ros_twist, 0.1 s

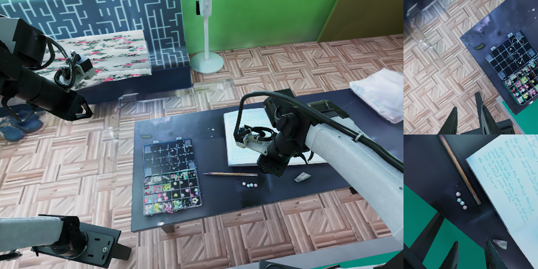R 276 -174 132, 8 9 -99, 93 -36 4, 28. L 281 317 251, 36 -12 -93, -29 -96 1, 26. Camera -3 -44 674, 54 10 -84, 18 -98 0

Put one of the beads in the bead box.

right_twist: {linear: {x: -0.011, y: 0.083, z: -0.130}, angular: {x: -0.15, y: 0.05, z: 0.63}}
right_gripper: {position: 0.027}
left_twist: {linear: {x: 0.007, y: 0.030, z: 0.016}, angular: {x: 0.00, y: -0.04, z: 0.11}}
left_gripper: {position: 0.027}
